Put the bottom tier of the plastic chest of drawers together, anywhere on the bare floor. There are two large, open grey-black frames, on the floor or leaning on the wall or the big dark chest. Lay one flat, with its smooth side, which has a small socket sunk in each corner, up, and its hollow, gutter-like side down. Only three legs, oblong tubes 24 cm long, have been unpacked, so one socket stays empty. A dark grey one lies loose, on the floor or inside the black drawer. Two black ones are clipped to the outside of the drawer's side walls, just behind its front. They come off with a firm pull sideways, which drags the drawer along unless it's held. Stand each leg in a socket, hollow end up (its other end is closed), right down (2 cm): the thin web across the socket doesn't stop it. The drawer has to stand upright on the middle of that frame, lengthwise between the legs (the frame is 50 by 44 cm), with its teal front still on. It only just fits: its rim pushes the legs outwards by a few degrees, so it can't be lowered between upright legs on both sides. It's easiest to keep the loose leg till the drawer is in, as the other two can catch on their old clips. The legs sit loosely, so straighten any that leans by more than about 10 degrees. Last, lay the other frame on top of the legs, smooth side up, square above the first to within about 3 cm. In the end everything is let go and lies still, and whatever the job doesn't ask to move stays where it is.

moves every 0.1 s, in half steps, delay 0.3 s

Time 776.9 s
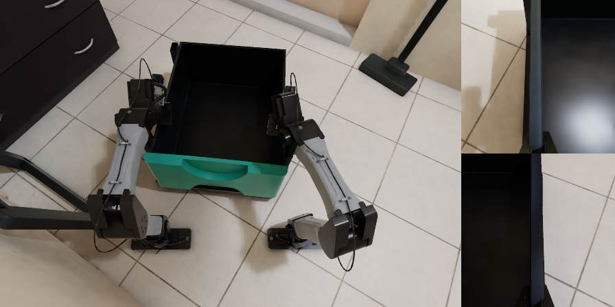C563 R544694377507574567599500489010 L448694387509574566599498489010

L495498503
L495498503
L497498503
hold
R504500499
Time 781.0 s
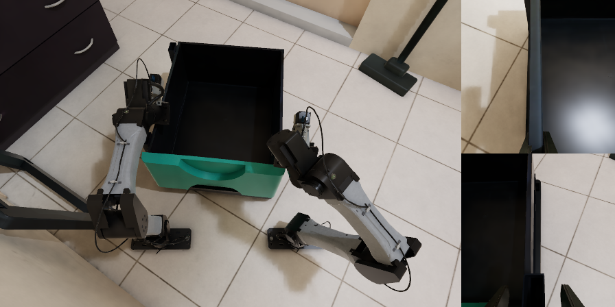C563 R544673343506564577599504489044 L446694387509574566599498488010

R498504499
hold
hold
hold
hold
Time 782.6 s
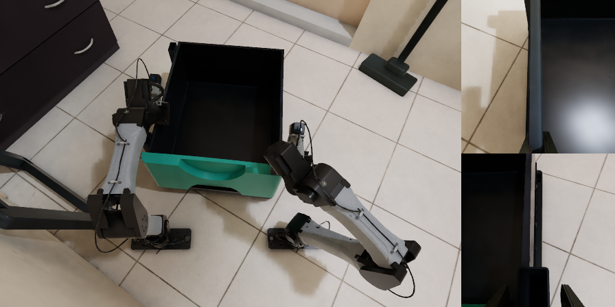C563 R543685343505564577599504490044 L446694387509574566599498488010

hold
R500500500500500500460
R500500500500500500460
R502500500500500500478
R502500500500500498479
R502500500500500498479
R518498498502500508490
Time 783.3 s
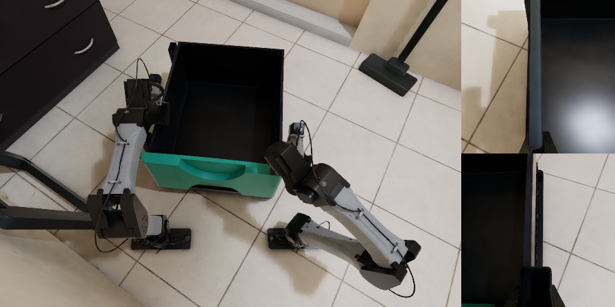C563 R543685343504564577599505490022 L446694388509574566599498488010

R532498496501500514490
R542504496501500520490
R544504496501498522490
R538500495503492520490
R521508493499482521490
R509510494499474523490
R499506496504468524490
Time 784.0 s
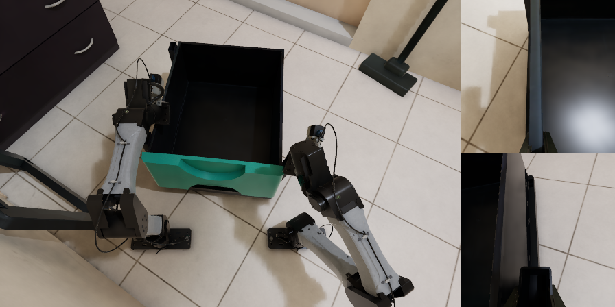C563 R555684343504561579596519480022 L446694388509574566599498488010

R493488497506464517490
R489472498509460510490
R499454521512462505490 L500500500500500500540
R515434546518466500490 L500500500500500500540
R517438582520472499490 L501504498499496494527
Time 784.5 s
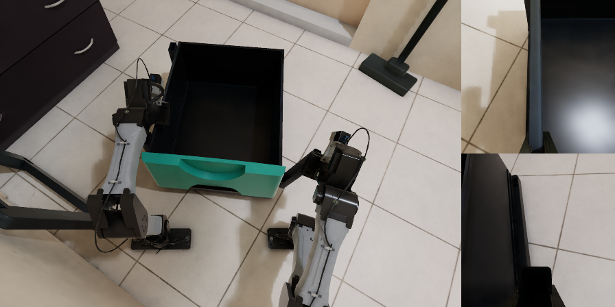C563 R565688340499566575592530475022 L446693388509574566599500487016

R518452611518478498490 L503514493493492489500
R514464628515488501490 L503498493493492489500
R512474629509496504490 L503482493495492489500
R516478628509504504490 L501454496496492491500
R518478629509506504490 L502438500496494493500
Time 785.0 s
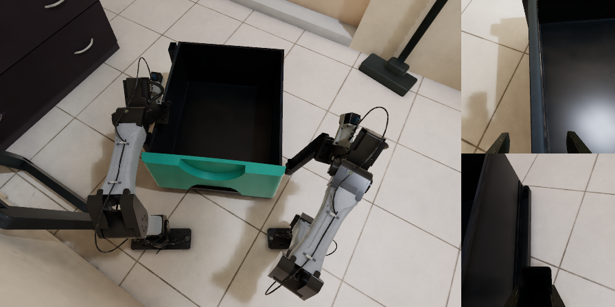C563 R571682357490560579595529490022 L446692388508573567599503485050

R518482629507506504490 L492420494498494492506
R517476632511506504490 L485416487498494492506
R515474634511506504490 L465424467503492493509
R513476635511506504490 L452434452506492492507
R512476637511504502490 L445456435506494492500
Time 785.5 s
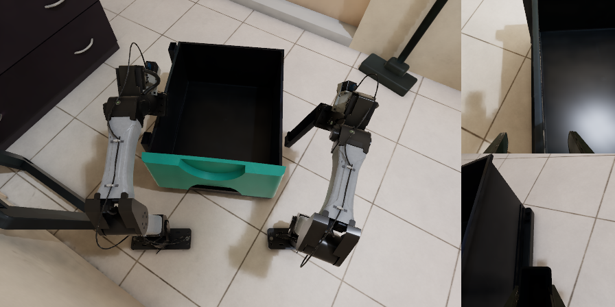C563 R575684385490558581594532489022 L445676386507573568599502487055

R512478639511504502490 L446456427511498493500
R510476639513504501490 L457464432511502493500
R507476640513504501490 L470476441508504492500
R501476625513502501490 L482486457506506492500
R496476614513502501490 L487492464504506491500
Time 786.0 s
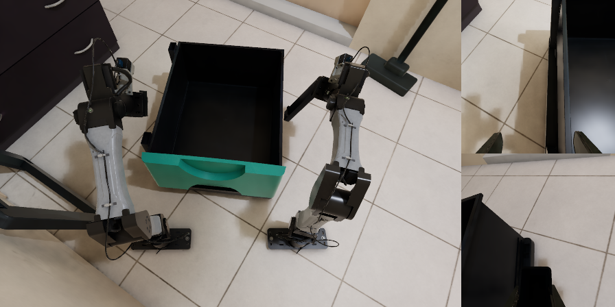C563 R577685416491555583593533488022 L430663372502568574600503495061

R483476582511502502490 L493498471502506491500
R471474560510500500490 L496500476502506491500
R466472537508500500490 L503502485500504492500
R468472528508500500490 L508504492498504490500
R480476519508500500490 L509506496498504490500
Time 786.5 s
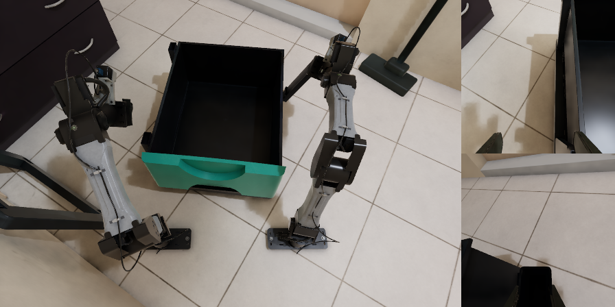C563 R575686433492554584593534487022 L425660366502565576600503495061

R492480516506500501490 L507504496498502490500
R499480515506500501490 L505506497498500490500
R499480515506498501490 L506506499498500490500
R497480515506498501490 L504506499498500492500
R497480515506498501490 L504506499499500494500
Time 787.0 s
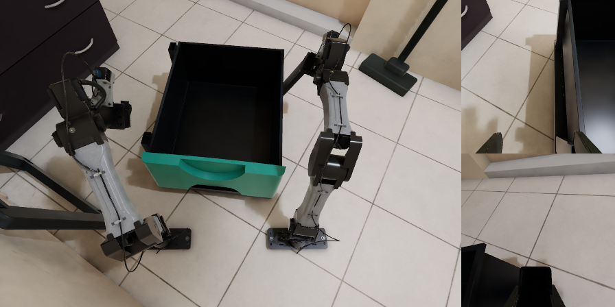C563 R572685434493553585593534487022 L426660365504565576600502493061

R496486511 L502506501
R497490507 L500506502
R497496505 L500506500
R497498503 L498506500
L498506500
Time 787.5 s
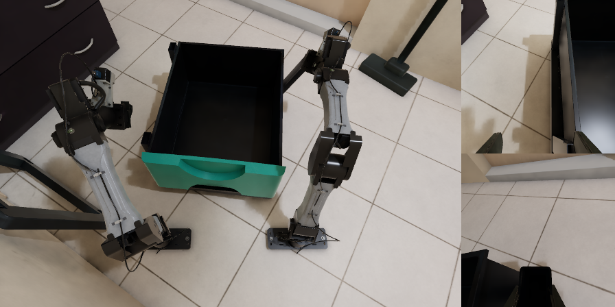C563 R572683436493551586593534487022 L426660365506564576600500493061

L498506500
L498506500
L500506500
L500506500
L500506500
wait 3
